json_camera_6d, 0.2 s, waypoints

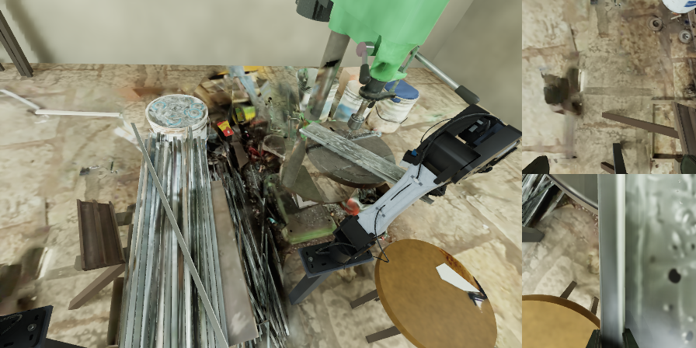R 490 49 772, -36 44 82, 60 -56 57, 14. L -626 -68 394, -24 24 94, 95 -14 27, 92. Camera 569, 14 -65 -75
{"right": {"position": [0.490, 0.049, 0.772], "rotation": [-0.711, -0.700, 0.063, 0.602, -0.560, 0.569], "gripper": 0.014}, "left": {"position": [-0.626, -0.068, 0.394], "rotation": [-0.193, -0.962, 0.195, 0.952, -0.135, 0.275], "gripper": 0.092}}

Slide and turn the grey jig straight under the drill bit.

{"right": {"position": [0.486, 0.051, 0.771], "rotation": [-0.653, -0.749, 0.114, 0.667, -0.496, 0.556], "gripper": 0.000}, "left": {"position": [-0.626, -0.068, 0.394], "rotation": [-0.193, -0.962, 0.195, 0.952, -0.135, 0.275], "gripper": 0.092}}
